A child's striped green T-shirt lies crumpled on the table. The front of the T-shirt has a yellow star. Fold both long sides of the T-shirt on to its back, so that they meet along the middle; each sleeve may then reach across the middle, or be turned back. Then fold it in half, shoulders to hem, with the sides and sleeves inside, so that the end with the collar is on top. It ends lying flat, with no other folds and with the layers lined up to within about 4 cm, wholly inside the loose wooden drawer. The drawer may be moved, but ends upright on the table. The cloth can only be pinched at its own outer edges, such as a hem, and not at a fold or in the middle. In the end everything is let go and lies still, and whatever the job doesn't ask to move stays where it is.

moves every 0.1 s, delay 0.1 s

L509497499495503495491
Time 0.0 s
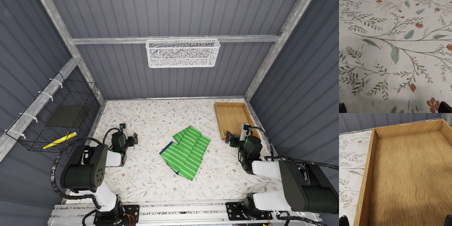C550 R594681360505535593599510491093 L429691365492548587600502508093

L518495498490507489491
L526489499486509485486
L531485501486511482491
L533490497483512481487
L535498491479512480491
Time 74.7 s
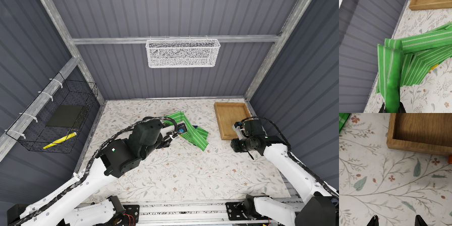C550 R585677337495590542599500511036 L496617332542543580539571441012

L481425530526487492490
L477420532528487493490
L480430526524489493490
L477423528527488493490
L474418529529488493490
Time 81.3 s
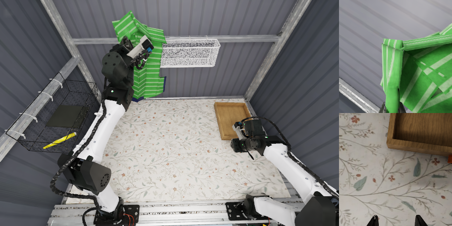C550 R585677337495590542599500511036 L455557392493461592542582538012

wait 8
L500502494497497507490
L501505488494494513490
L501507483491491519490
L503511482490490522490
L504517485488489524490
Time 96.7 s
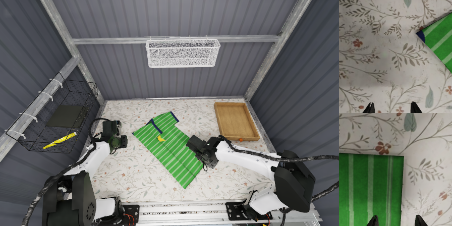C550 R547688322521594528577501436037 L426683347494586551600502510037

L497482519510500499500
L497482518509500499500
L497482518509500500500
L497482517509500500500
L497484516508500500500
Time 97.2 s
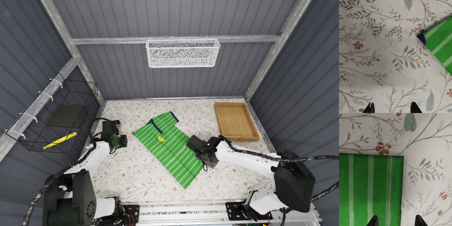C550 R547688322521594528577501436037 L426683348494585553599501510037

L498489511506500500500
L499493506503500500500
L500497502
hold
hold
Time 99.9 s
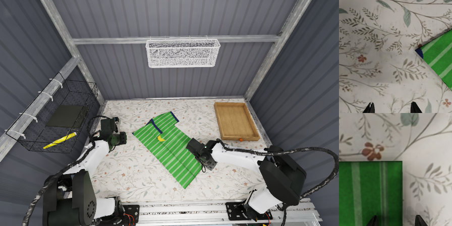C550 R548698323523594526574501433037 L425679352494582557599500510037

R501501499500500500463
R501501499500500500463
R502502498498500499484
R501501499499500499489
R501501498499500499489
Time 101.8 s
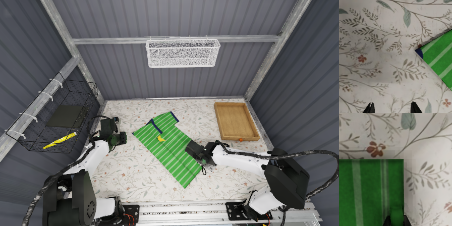C550 R548693322526591533579500438011 L425679352494582557599500510037

R506441519514479482490
R508444518512477481490
R507444519511476480490
R507442520511476480490
R505441521512476480490
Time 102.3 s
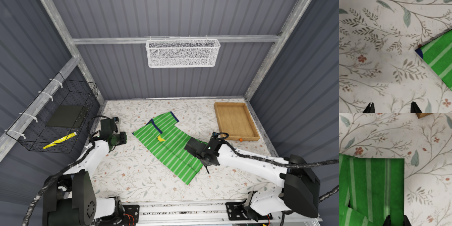C550 R549677327530581550591492459011 L425679352494582557599500510037

R506439522512477480490
R506437522512477479490
R506433524513478478490
R506431525513479478490
R508429527513480477490
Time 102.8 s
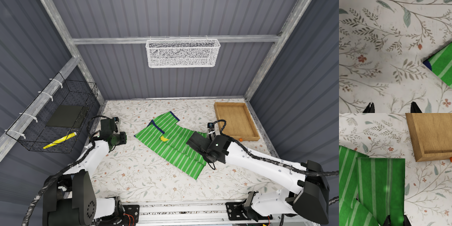C550 R550661334530570565595474484011 L425679352494582557599500510037

R509427528514481477490
R508424530516482478490
R506421531517483479490
R505418532519483480490
R505415532520484480490
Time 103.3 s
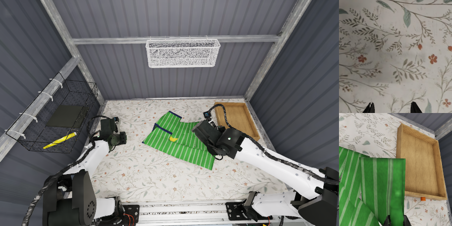C550 R552642343528556578587451504011 L425679352494582557599500510037

R504431523517489486490
R503426524519489488490
R503421526520488488490
R504430521519491493490
R503420522521489494490
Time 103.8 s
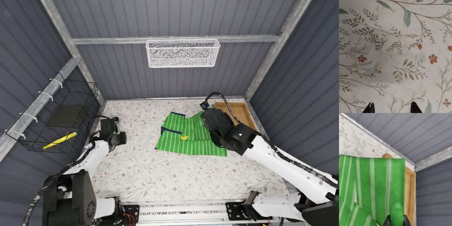C550 R554627353525542587572431512011 L425679352494582557599500510037

R500413524522486494490
R499423520520489497490
R499415522523488497490
R498410524525487495490
R498420519522489497490
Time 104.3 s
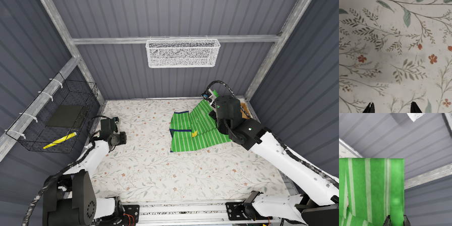C550 R556612362518528594560421512011 L425679352494582557599500510037

R498413523525490497490
R496411526526489495490
R495422520523490498490
R499415521525492498490
R498428508522493501490
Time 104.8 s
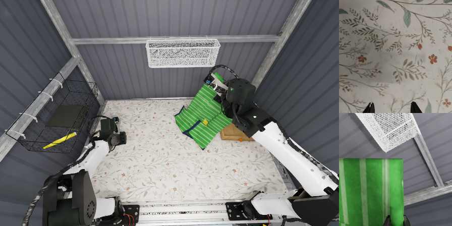C550 R557595374511513598551414506011 L425679352494582557599500510037

R499416515526493500490
R502409520529494499490
R502416515526495500490
R502411515529494499490
R501426502524495500490
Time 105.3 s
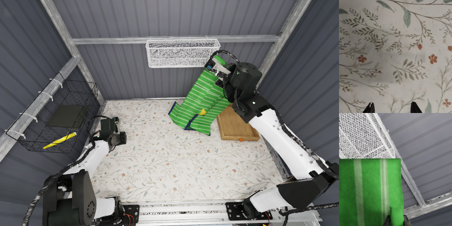C550 R557581386507499600545411496011 L425679352494582557599500510037

R503417512529495499490
R506414521533496498490
R506422514530497499490
R505432513530497499490
R504438509530498499490
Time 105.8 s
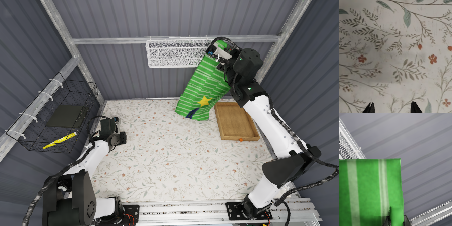C550 R559569400504482598540410482011 L425679352494582557599500510037

R504434510532498500490
R506439501529499501490
R507444496527499501490
R506444491526499501490
R506442489527499501490
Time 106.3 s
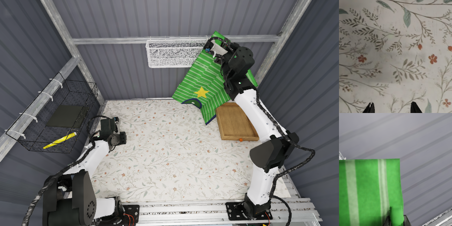C550 R559567413503468595537412470011 L425679352494582557599500510037

R506447488525500501490
R505451487522500501490
R505452484521500501490
R506453482520499502490
R507454482520499502490
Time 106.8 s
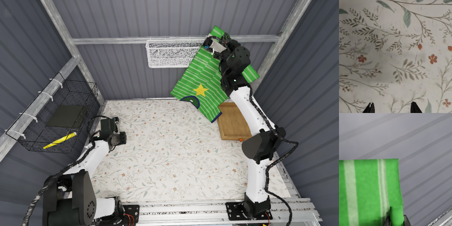C550 R559564419503459591535415461011 L425679352494582557599500510037

R507455482520500502490
R506457482519500501490
R504459479517499501490
R504459476516499501490
R504458474515499501490
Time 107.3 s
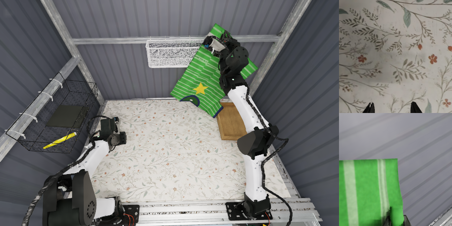C550 R560563422503454589535417456011 L425679352494582557599500510037

R504458473515499502490
R505459474515499502490
R504461475514499502490
R504463476514500502490
R504472481511500502490
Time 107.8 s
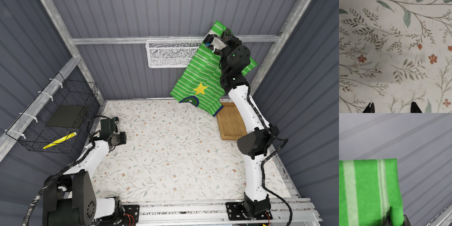C550 R560558419503449586536420452011 L425679352494582557599500510037

R503484488507500501490
R501494495
R500498498
hold
hold
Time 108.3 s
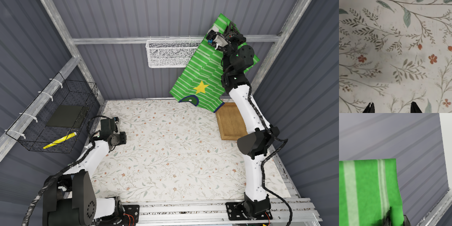C550 R561552415503442581537425445011 L425679352494582557599500510037

hold
hold
hold
hold
hold
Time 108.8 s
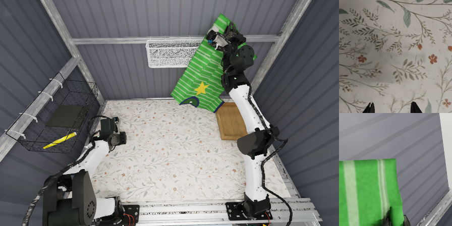C550 R561552415503442581537425445011 L425679352494582557599500510037

hold
hold
hold
hold
hold
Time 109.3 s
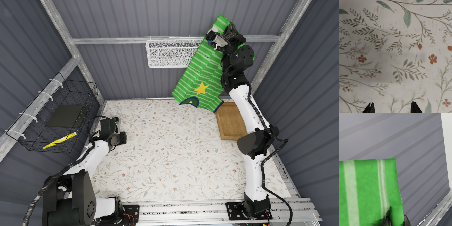C550 R561553416503442582537425445011 L425679352494582557599500510037

R501498499
R501498498
R501497498
R501497498
R501496497
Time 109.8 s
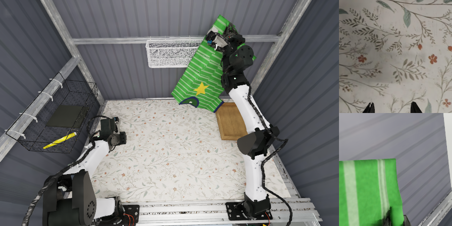C550 R560554416503443582536424446011 L425679352494582557599500510037

R501496497
R501496497
R501497497
R501497498
hold
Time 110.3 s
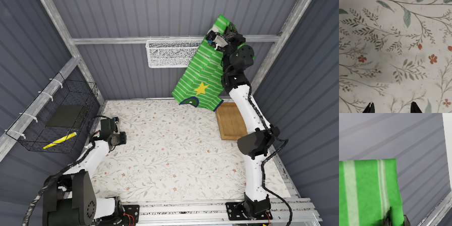C550 R561553415503443582536424446011 L425679352494582557599500510037

hold
hold
hold
hold
hold
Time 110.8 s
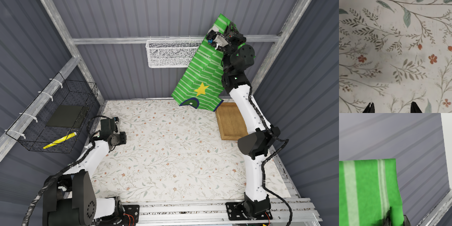C550 R561552415503443582536424446011 L425679352494582557599500510037

hold
hold
hold
hold
hold
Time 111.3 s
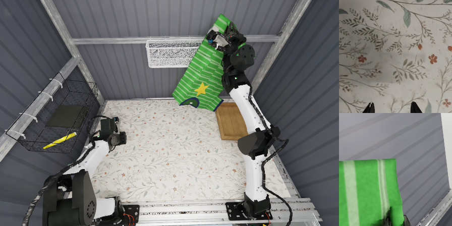C550 R561552415503443582536424446011 L425679352494582557599500510037

hold
hold
hold
R499502502
R499502502
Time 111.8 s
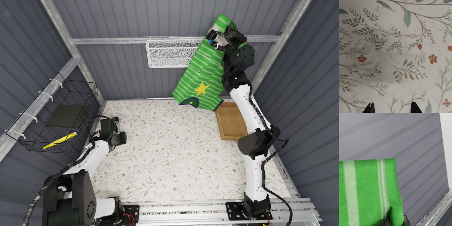C550 R561552415503442582537425445011 L425679352494582557599500510037

R499503502
R495518497497499499490
R491532491496499499490
R490536484496499499490
R489516465500499500490
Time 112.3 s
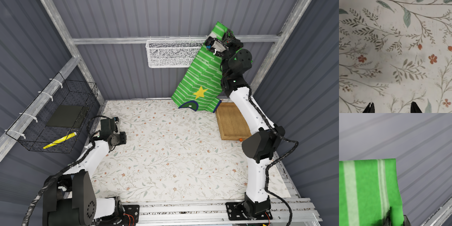C550 R560563417502450586535419452011 L425679352494582557599500510038

R486499451502498500490
R485493443501498500490
R492486455504500501490
R487497468501501498490
R480513481498502495490
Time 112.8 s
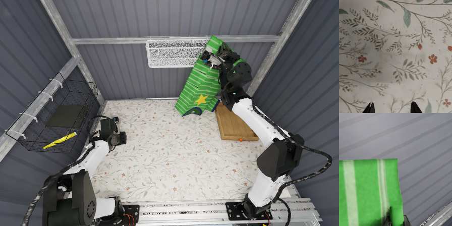C550 R554567402497453588535417457011 L425679352494582557599500510038

R471532487492502491490
R466536493491502489490
R467532495492503488490
R469530498492503487490
R479526500493503490490
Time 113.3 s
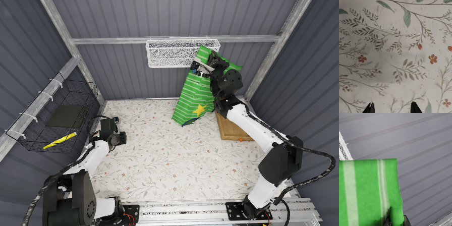C550 R542575398492460591526411463011 L425679352494582557599500510038

R476533501491503489490
R472541502489503487490
R465547501488503486490
R472541502490502488490
R476542495488502491490
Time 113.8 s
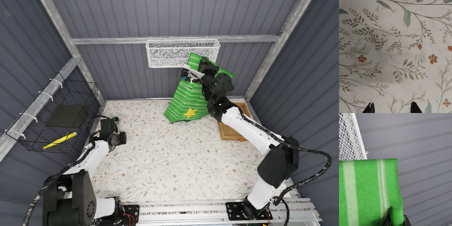C550 R532581396488467594516406469011 L425679352494582557599500510038

R478546488486501492490
R475549479484500493490
R482533480488500495490
R488520474491500497490
R492516470491501499490
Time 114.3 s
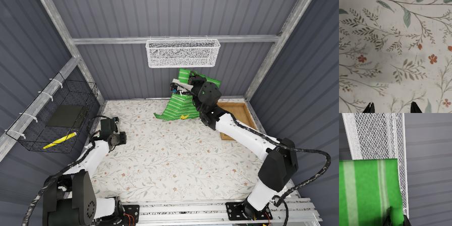C550 R522596391483483597507402484011 L425679352494582557599500510038

R490523464489501500490
R489520472491500500490
R489525473490500500490
R490529473489501499490
R488535467487501499490
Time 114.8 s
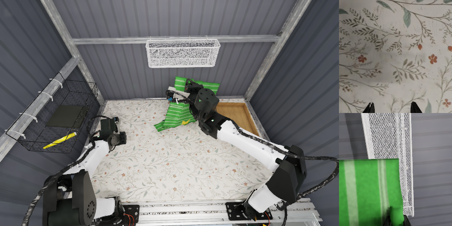C550 R517600380482491598507401493011 L425679352494582557599500510038

R490526473490500499490
R492527473490500500490
R494531473489501500490
R492537468487501500490
R492531473490501499490
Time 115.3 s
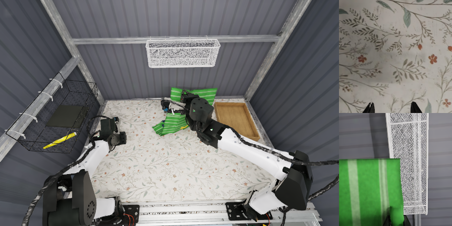C550 R512608369479502598508400504011 L425679352494582557599500510038

R493532473490501499490
R495534473489502499490
R493538466488501499490
R495530473491501499490
R496532473491501499490
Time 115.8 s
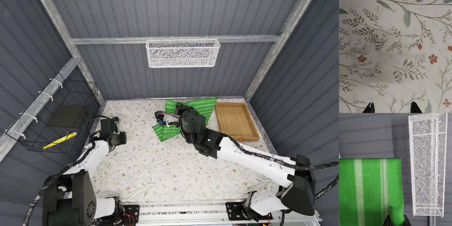C550 R505617358476513596507401515011 L425679352494582557599500510038

R496533473490502499490
R493538466488501499490
R496531473491501498490
R498533473491502498490
R498535472490502498490
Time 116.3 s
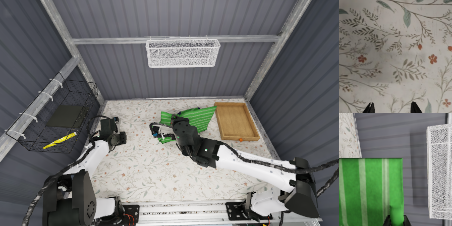C550 R500625348473523594508404526011 L425679352494582557599500510038

R494539466489501498490
R497533473491501498490
R499535474491502497490
R499539473491503496490
R495544467490502495490
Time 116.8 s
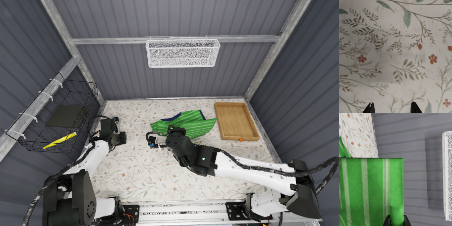C550 R496632338470531590510407535011 L425679352494582557599500510038

R498540474492502495490
R499544476492502494490
R500548475492503493490
R497553469491502493490
R499547475493502492490
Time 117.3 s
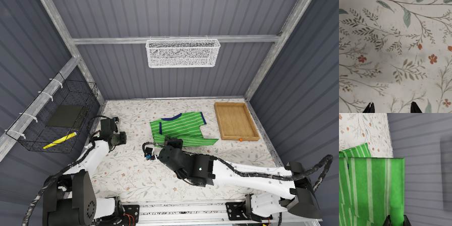C550 R492639327467538586511411544011 L425679352494582557599500510038

R502547476494502492490
R502547475494502492490
R500551469494501492490
R502545476495502492490
R504545477495502492490
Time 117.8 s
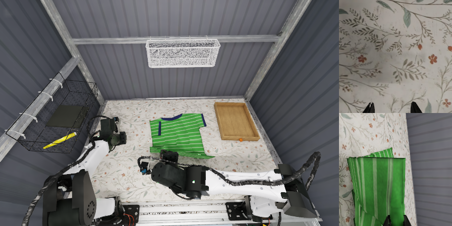C550 R488650316464546581509415552011 L425679352494582557599500510038

R504545476495503493490
R502550469495501492490
R504544476496501491490
R505545477496502491490
R505545476495502492490
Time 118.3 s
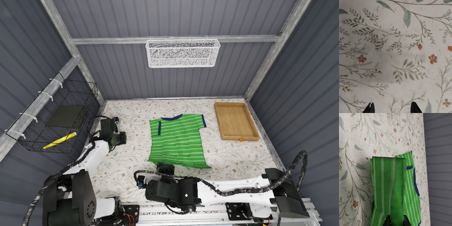C550 R484660306463552577508419558011 L425679352494582557599500510038

R502549469495501492490
R504541474496500492490
R504539475496500493490
R503539475495500494490
R501544470494499493490
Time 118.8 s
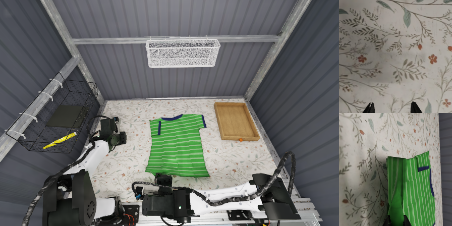C550 R482670297463557574507423563011 L425679352494582557599500510038

R502541474495499492490
R503536478496499492490
R503529482497499494490
R503527482497499494490
R503527483497499494490
